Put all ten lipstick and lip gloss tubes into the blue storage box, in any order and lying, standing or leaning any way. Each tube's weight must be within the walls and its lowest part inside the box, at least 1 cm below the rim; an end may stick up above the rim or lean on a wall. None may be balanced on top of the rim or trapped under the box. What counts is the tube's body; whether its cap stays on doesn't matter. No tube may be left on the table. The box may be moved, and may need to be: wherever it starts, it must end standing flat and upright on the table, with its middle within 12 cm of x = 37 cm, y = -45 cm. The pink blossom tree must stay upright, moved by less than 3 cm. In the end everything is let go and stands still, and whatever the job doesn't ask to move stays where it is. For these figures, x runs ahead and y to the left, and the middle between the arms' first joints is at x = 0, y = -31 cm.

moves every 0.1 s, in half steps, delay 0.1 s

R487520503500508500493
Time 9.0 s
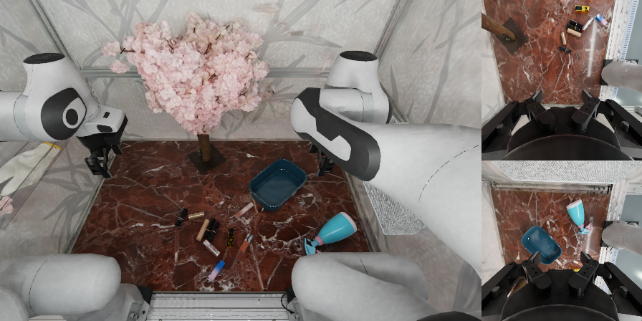C550 R557639361500600501502501400085e558556242 L403639360498600500503500400085e405556241

R471538506500516500493
R459556511500520500488
R458556512500522500493
R459554511500524500488
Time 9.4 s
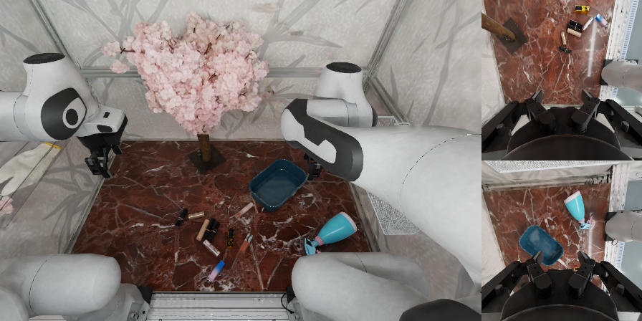C550 R551647362499600500490500400074e557554245 L403639360498600500503500400085e405556241

R458554509502524499493
R457556511502524499489
R459556511500524500494
R459556511500522500488
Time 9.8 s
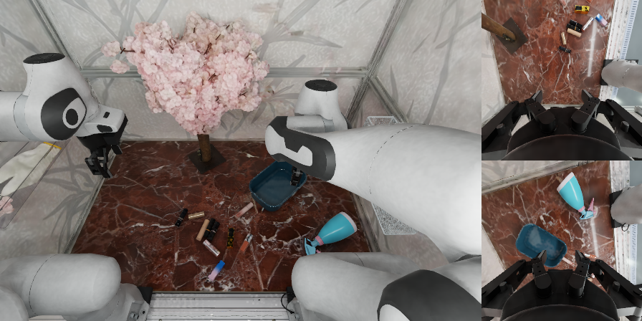C550 R542659364500600500471500404058e554552253 L403639360498600500503500400085e405556241

R458554512500522500493
R457554511500524500488
R458554509500524500493
R459556511502524499488
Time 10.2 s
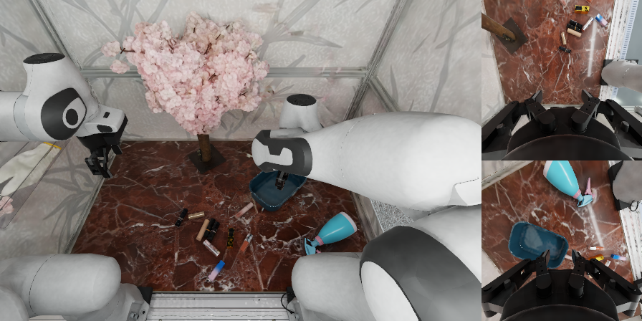C550 R534669365500600500457500410047e552549262 L403639360498600500503500400085e405556241

R459556511502524499493
R459554511500522500494
R461554512500522500500
R477530509500514500500
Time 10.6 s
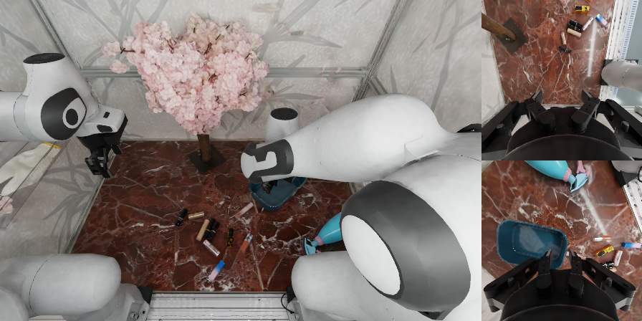C550 R526680367500600500442500419036e550548274 L403639360498600500503500400085e405556241

R479528510502512499500
R481526508500514500500
R472536508500514500500
R484524506500508500500
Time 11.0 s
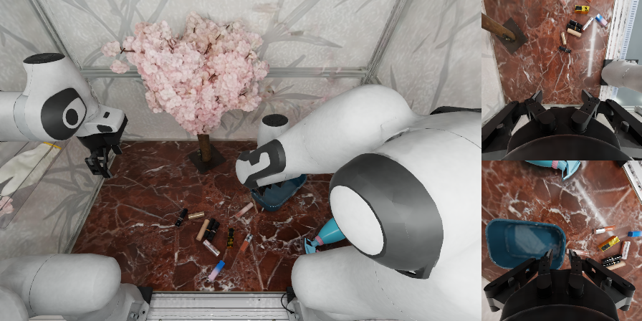C550 R520688368500600499433499426036e549549283 L403639360498600500503500400085e405556241

R492514506502504499500
R493514504502506499500
R487520503
R491518505500504500500
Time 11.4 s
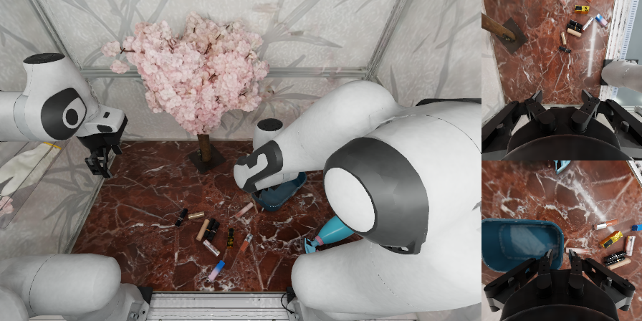C550 R519690368500600500430500428036e549549288 L403639360498600500503500400085e405556241

R492514506
R492512506500504500500
R490514503
R494512502500504500500
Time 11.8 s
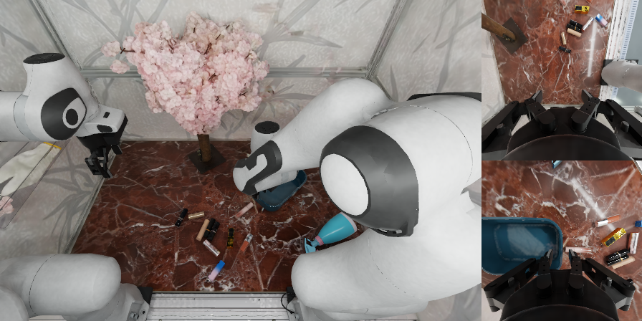C550 R517693369500600500428500430036e549550292 L403639360498600500503500400085e405556241

R497506503
R498502504
hold
hold
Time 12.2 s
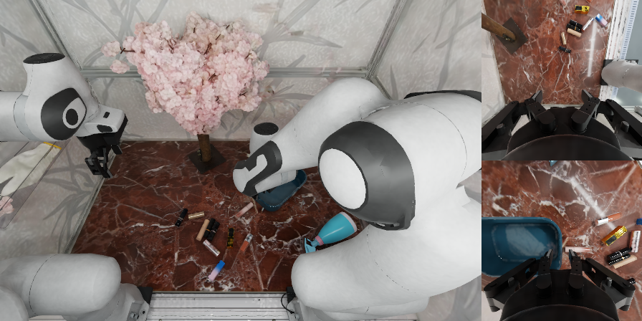C550 R517694369500600500427500431036e549550294 L403639360498600500503500400085e405556241

hold
hold
R498516501
R498528501
R498530501
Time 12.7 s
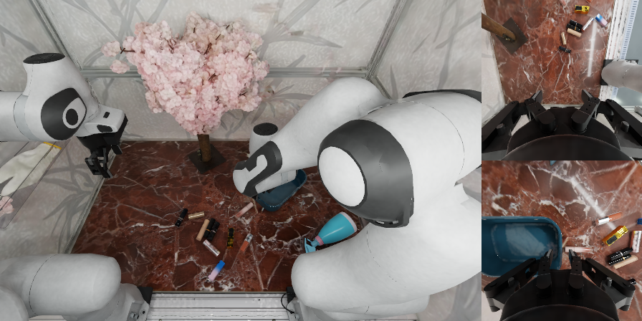C550 R517696369500600499427500431036e549550296 L403639360498600500503500400085e405556241

R500522503501500502490
R501514504503498500490
R501516502502498499493
R502518499
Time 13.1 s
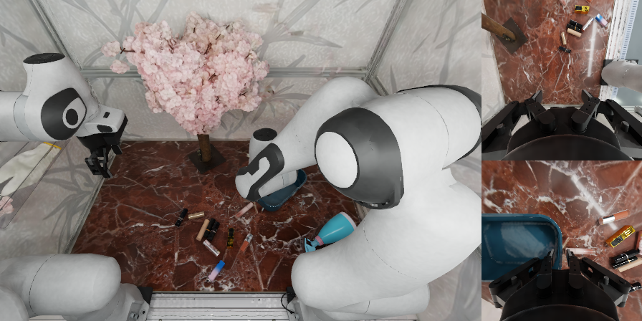C550 R517701370500600500428500431026e550552302 L403639360498600500503500400085e405556241

R500514500
R498514501
R498510501
R500506500500500500474
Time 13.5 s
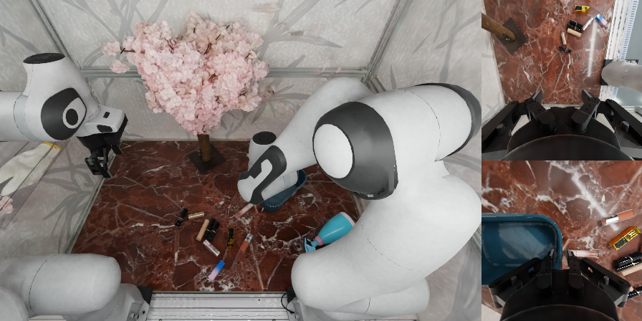C550 R517704369500600500428500431026e550553305 L403639360498600500503500400085e405556241

R500502500500500500474
R500502500500500500477
R500502500500500500487
R500502500500500500493
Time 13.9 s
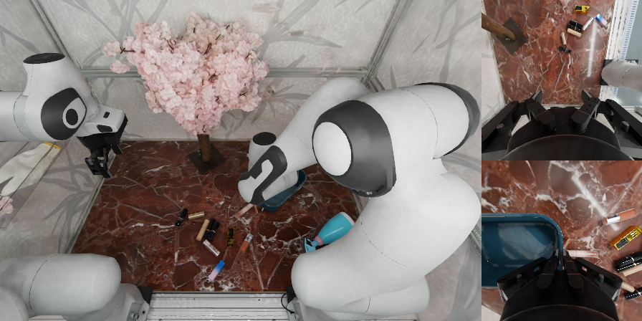C550 R517704370500600500428500431007e551553305 L403639360498600500503500400085e405556241

R500502500500500500493
R513502494500484500493
R527502485500468500493
R538500480498460501493
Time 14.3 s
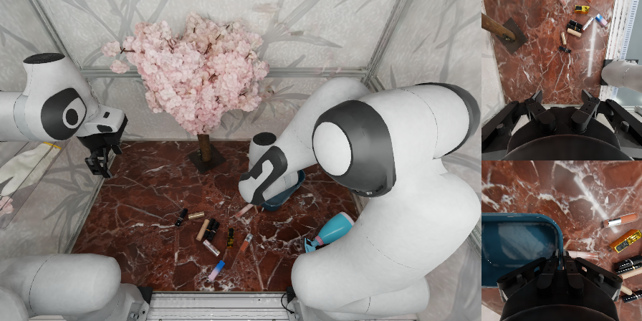C550 R519704369500600501436501423007e551553305 L403639360498600500503500400085e405556241

R539502478498460501493
R534502479498462501493
R533500480500462500493
R533500477500462500493
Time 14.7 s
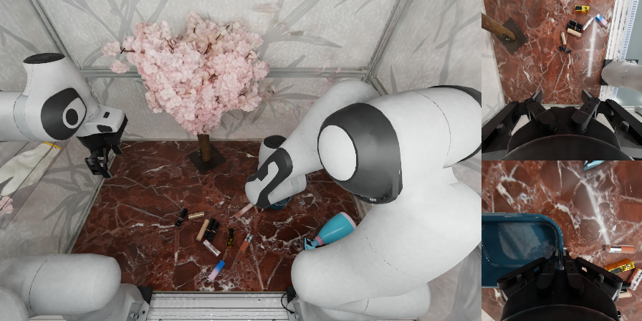C550 R526704366500600500461500408007e552552301 L403639360498600500503500400085e405556241

R534502479500460500493
R533502480498460501493
R534500479497462500493
R537500479497462500493
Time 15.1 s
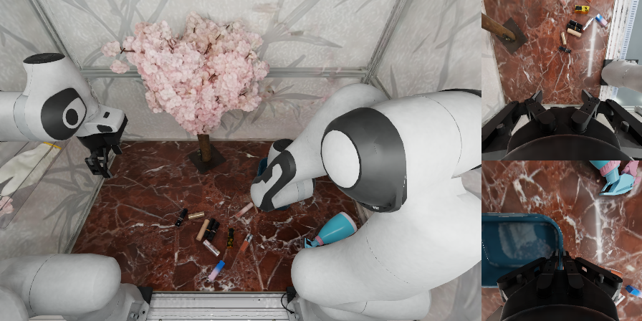C550 R532704363500600501486501401007e552551298 L403639360498600500503500400085e405556241

R536500477500460500493
R536502477500460500493
R536502477500462500493
R533500483499464498493
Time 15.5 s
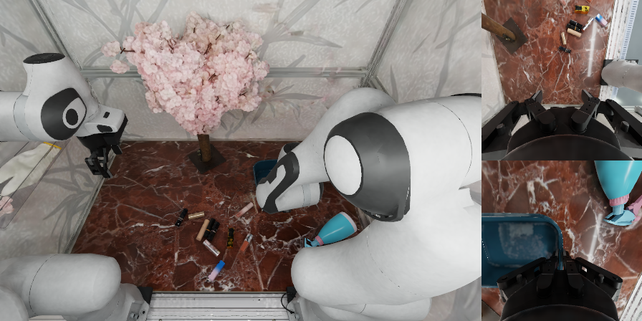C550 R539704359500600501518501402007e552550294 L403639360498600500503500400085e405556241

R530500482497470500493
R523500483498476501493
R518500484498480501494
R512500487500482500494
